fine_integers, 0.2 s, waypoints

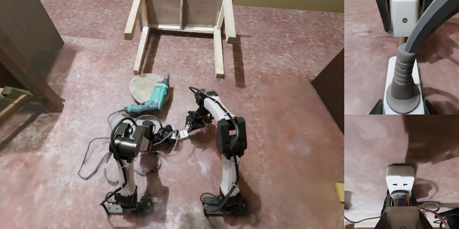R 373 -59 80, -18 44 -88, -94 -34 2, 32. L 350 14 19, 29 -89 -36, -95 -32 1, 44. Camera -103 28 943, 55 0 -84, 1 -100 1
37302,-5929,8024,-23029,16264,5965,3185,35029,1389,1932,17461,-12527,11979,4360

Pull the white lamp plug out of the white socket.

37321,-5858,8346,-22984,16219,5891,0,34956,1432,1629,17365,-12615,12135,0
